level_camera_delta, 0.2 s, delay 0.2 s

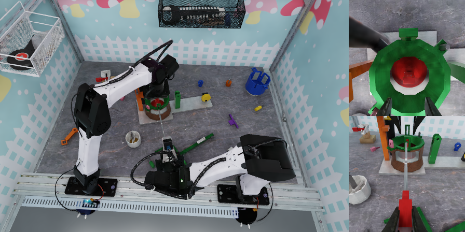R -24 724 338, -20 27 94, 98 -1 21, 14. L -73 704 580, -8 94 34, 98 1 18, 38. Camera 845, 1 83 56, 100 -1 0

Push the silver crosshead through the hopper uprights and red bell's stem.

R500500500500500500486 L500525513500500498501
